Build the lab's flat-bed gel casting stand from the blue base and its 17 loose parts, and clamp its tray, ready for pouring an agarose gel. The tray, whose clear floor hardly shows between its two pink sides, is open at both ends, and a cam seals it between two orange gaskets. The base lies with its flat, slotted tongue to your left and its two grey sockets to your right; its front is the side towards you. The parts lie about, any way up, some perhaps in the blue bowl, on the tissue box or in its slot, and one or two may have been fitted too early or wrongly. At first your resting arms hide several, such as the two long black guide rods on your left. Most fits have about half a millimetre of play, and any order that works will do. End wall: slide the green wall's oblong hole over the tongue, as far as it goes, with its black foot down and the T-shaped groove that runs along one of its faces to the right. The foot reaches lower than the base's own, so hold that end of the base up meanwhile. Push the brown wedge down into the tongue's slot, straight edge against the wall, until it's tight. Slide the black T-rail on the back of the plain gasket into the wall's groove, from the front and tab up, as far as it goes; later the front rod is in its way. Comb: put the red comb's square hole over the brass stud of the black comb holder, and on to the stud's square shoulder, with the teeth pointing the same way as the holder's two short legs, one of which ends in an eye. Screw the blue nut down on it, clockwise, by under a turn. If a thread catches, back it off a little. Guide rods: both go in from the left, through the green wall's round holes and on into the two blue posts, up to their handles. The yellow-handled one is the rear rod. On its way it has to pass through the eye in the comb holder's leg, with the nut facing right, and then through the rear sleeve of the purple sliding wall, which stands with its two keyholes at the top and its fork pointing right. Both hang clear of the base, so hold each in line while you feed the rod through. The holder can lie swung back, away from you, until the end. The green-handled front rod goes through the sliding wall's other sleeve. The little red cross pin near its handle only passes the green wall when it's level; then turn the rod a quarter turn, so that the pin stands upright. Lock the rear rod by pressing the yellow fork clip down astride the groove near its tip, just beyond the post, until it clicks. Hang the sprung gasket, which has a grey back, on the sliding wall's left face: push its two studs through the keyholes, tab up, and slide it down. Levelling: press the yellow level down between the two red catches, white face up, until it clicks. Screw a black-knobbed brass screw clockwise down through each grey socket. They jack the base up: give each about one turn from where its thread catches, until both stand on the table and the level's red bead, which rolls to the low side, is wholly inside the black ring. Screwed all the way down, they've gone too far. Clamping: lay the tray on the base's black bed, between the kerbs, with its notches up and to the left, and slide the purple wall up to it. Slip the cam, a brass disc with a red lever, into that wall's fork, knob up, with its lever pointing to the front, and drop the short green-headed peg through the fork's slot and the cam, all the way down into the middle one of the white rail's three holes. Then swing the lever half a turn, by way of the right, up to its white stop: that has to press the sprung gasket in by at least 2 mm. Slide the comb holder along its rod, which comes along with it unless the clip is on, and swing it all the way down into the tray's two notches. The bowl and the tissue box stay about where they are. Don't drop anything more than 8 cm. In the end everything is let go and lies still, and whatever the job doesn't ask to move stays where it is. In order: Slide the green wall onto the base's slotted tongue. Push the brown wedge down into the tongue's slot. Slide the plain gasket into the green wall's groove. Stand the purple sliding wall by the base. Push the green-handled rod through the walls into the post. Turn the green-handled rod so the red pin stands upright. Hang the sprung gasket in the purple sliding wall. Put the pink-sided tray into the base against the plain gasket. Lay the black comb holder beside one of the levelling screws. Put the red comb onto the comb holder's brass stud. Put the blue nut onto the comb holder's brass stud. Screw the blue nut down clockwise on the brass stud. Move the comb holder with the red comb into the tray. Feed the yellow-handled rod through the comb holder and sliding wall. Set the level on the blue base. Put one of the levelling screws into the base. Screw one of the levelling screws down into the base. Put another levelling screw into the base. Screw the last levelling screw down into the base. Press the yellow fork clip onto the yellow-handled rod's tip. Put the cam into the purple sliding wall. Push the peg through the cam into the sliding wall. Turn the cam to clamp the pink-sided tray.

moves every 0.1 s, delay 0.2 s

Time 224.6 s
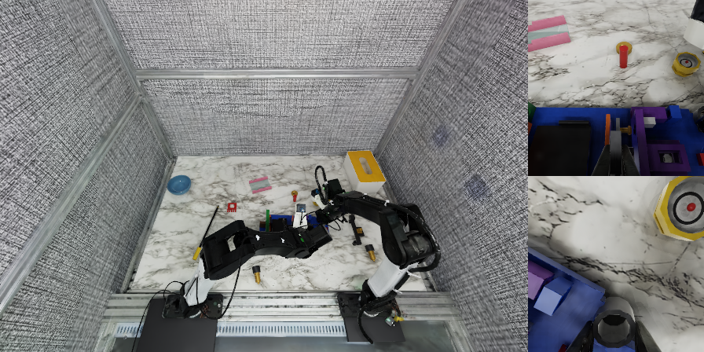C550 R562718369484596523588503547032 L532704358501556583600503496007

L503497501
L505497501
L506497501
L505498501
L504502500
L504503499
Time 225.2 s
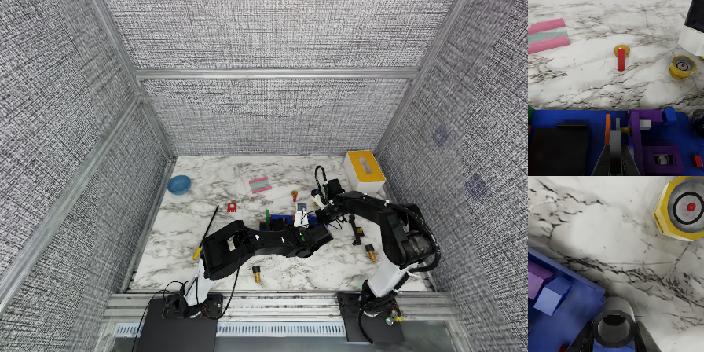C550 R562718369484596523588503547032 L534702359502556583600502496007

L505503499
L505505499
L505506499
L505507499
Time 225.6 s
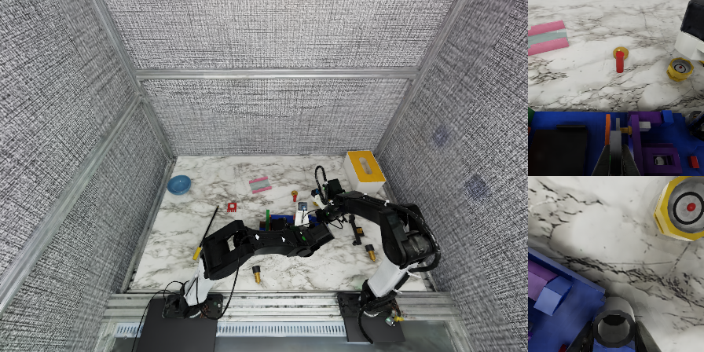C550 R562718369484596523588503547032 L534701359502556583600502496007

L506507499
L507508499
L507509499
L507510499
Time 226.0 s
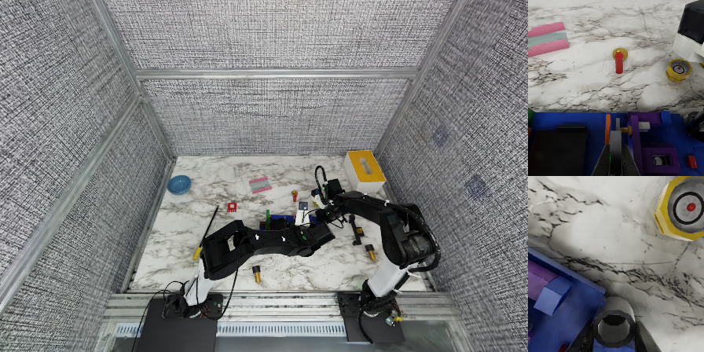C550 R562718369484596523588503547032 L534700359502556583600503496007

L507511499
L506511499
L506511499
L506511499
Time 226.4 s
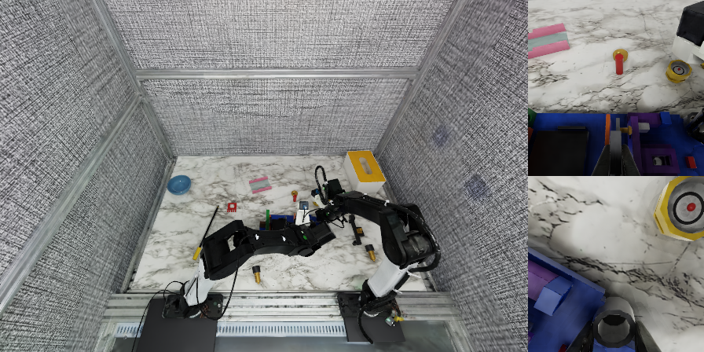C550 R562718369484596523588503547032 L534700359501555583600503496007

L506511498
L506508498
L506504498
L506501498
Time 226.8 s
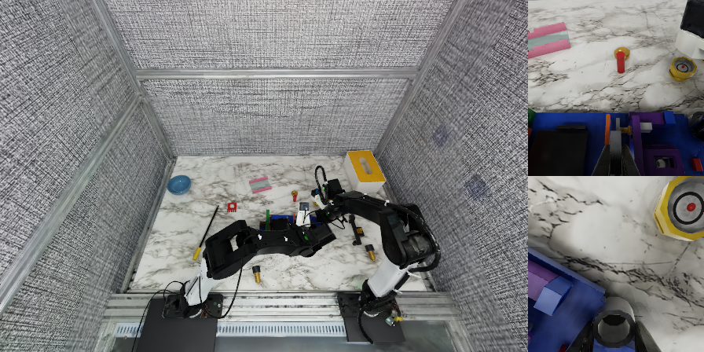C550 R562718369484596523588503547032 L534703359499555583600506497007

L506500498
L506500498
L505500498
L505501498
L505500498
L505500499
L505500499
L505500499
L505500499
L504500499
L504500499
L504500499
L504500499
L504500499
L504500499
L500500500500501499493
L495501501
L496501501
L496501501
L496499501
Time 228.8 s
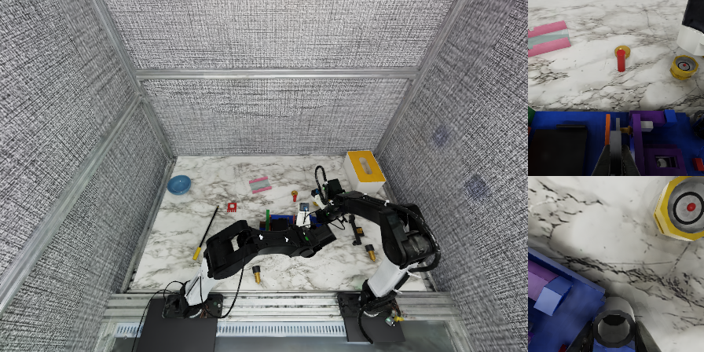C550 R562718369484596523588503547032 L534703359499555584600506497007

L496499501
L496499501
L496499501
L496499501
L496499501
L496498501
L496498501
L496498501
L496498501
L496498501
L496499501
L496498501
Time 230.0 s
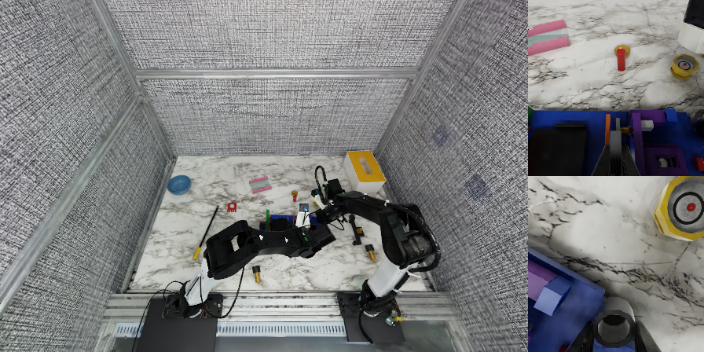C550 R562718369484596523588503547032 L534704359499555584600505497007

L497496501
L497495501
L497495501
L497496501
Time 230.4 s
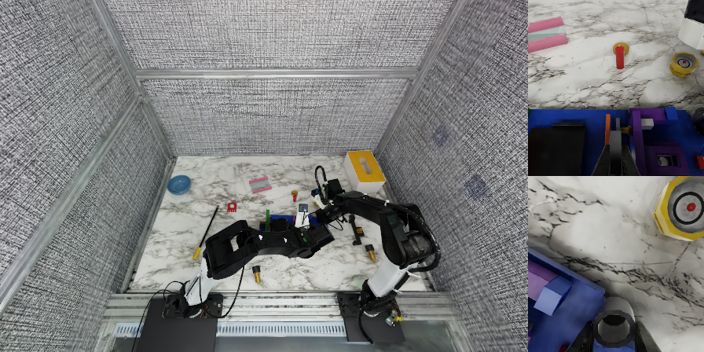C550 R562718369484596523588503547032 L534704359501556583600504496007

L497496501
L497496501
L497496501
L496496500
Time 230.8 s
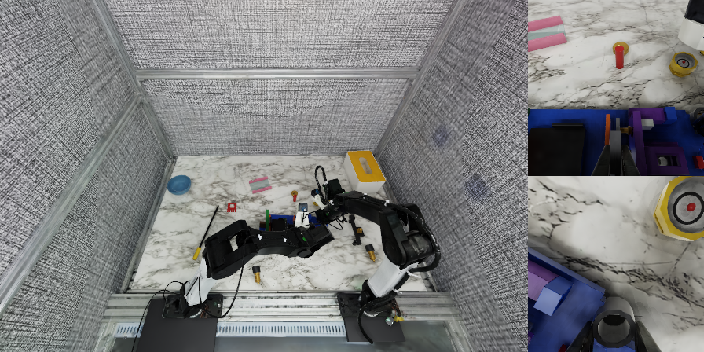C550 R562718369484596523588503547032 L534704359501556583600504496007

L496496499
L496497499
L496499500
L494501501500499504493
L493502501501499504493
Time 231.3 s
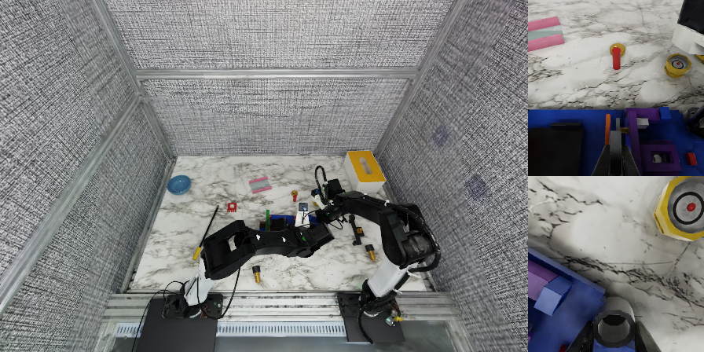C550 R562718369484596523588503547032 L535703359504557582600502494007

L495502499501499504493
L496502497501499503493
L497503498501499503493
L498502498501499504493
L498502498501499504493
L499502498501499504493
L500502498501499503493
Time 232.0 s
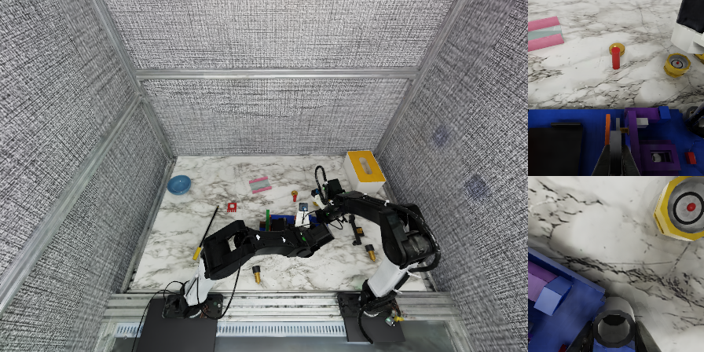C550 R562718369484596523588503547032 L535703358504557582600502494007

L501502498501499503493
L502502498501499503493
L503502498501499503493
L504502499501499503493
L506502499501499503493
L505502499501499503493
L505502499
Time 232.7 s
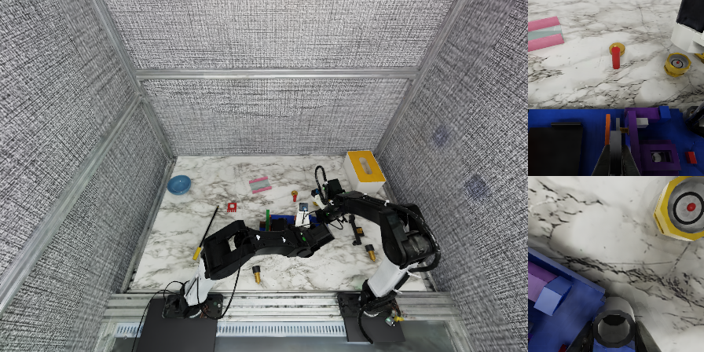C550 R562718369484596523588503547032 L535703358503557582600503494007

L505502498
L505502498
L505502498
L505502499
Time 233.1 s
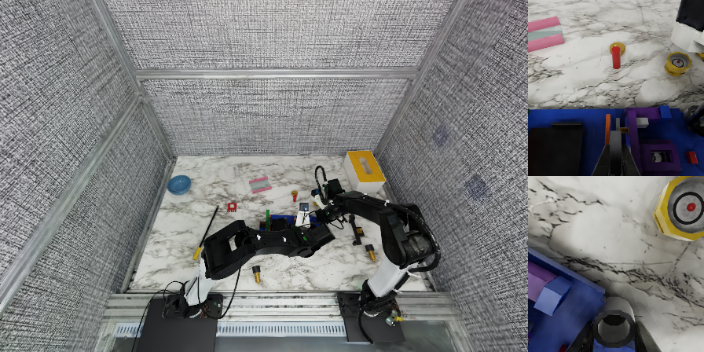C550 R562718369484596523588503547032 L535703359502557582600504494007

L504502499
L504502499
L503502499
L501502500
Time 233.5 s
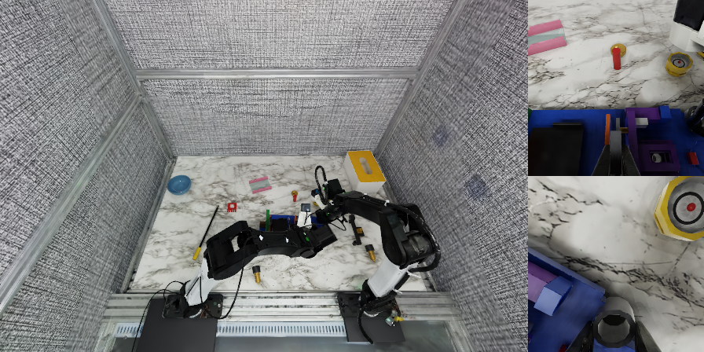C550 R562718369484596523588503547032 L536703358501556583600505496007

L501502500
L500502500
hold
L499502500
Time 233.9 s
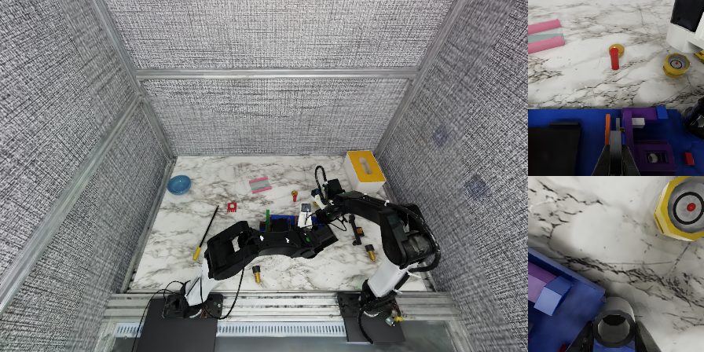C550 R562718369484596523588503547032 L536703358501555583600504496007

L499502500
L499502500
L499502500
L499502500
L499502500
L494499502
L489497503500499500493
L486496503
L481495503
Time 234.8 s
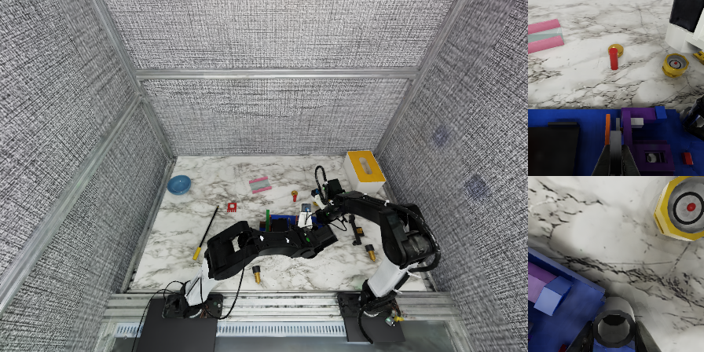C550 R562718369484596523588503547032 L537703358503556583600503495007

L482493503
L482494504501498503493
L483494504501498504493
L483494504501498504493
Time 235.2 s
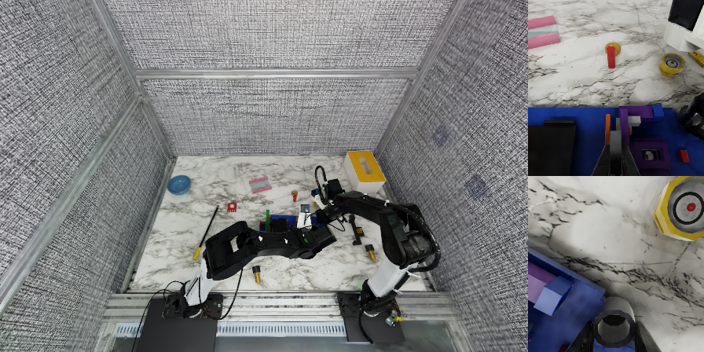C550 R562718369484596523588503547032 L537703358504556583600500495007

L483494504501498504493
L483494504501498504493
L484495504500498505493
L488497502500498505493
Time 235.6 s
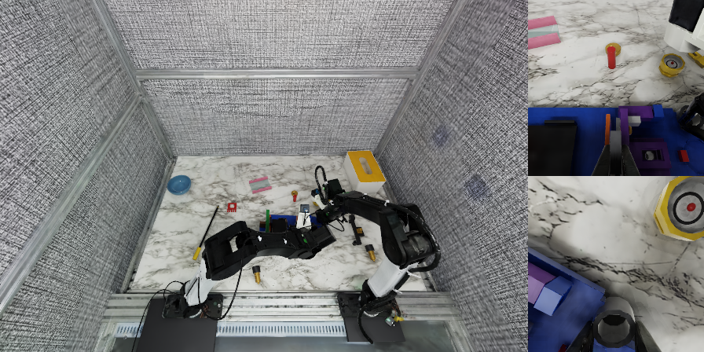C550 R562718369484596523588503547032 L536702358505555583600500494007

L490498502500499504493
L494498502
L496499502
L498499501
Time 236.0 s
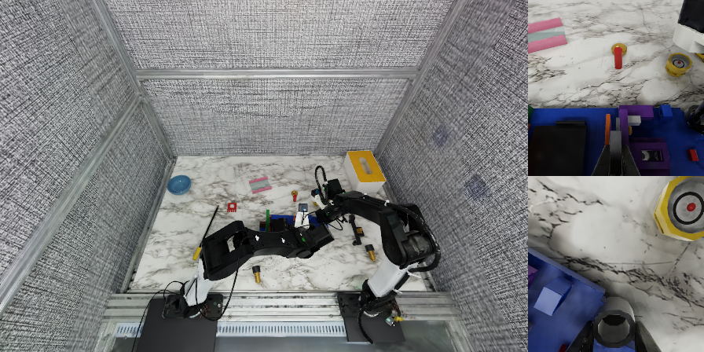C550 R562718369484596523588503547032 L533702358503556583600503495007

hold
hold
L501498501504499500493
L502497501507499499493
L503497501509499499493
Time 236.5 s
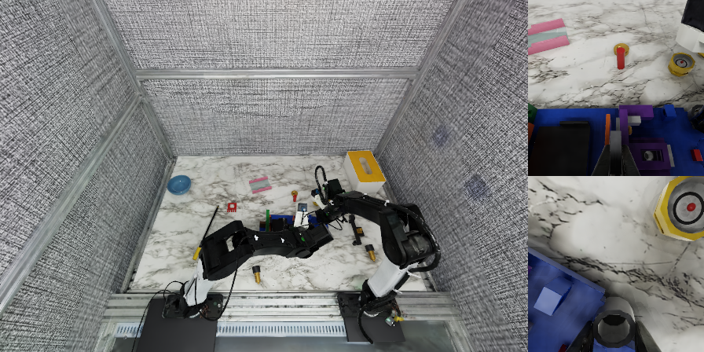C550 R562718369484596523588503547032 L533702358502556583600504495007

L503498502509499498493
L505499500508500498493
L504501498506500499493
L504501499504500498493
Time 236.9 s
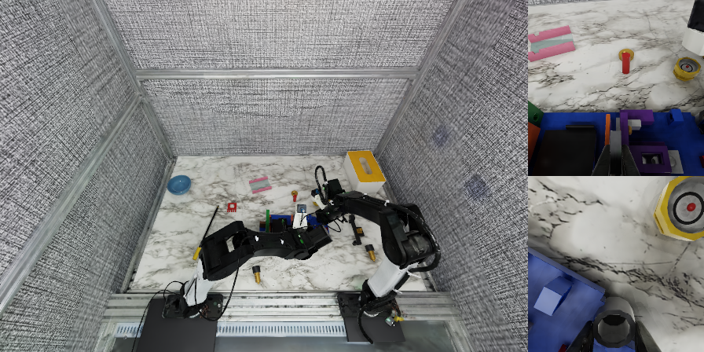C550 R562718369484596523588503547032 L532702358500551586600506496007

L505500499503500498493
L505501500
L505501500
L505501500
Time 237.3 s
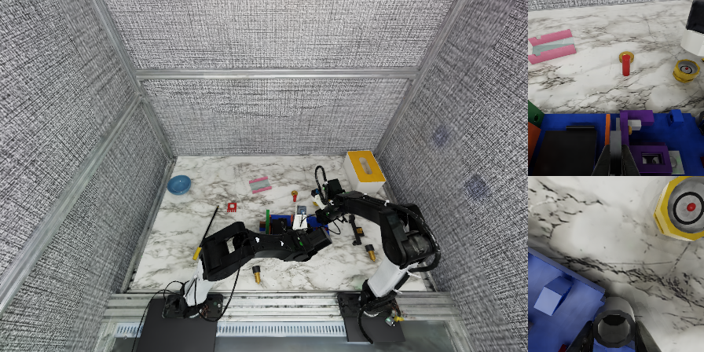C550 R562718369484596523588503547032 L532702358500549587600506496007

L505501500
L504501500
L503502500
L503502501
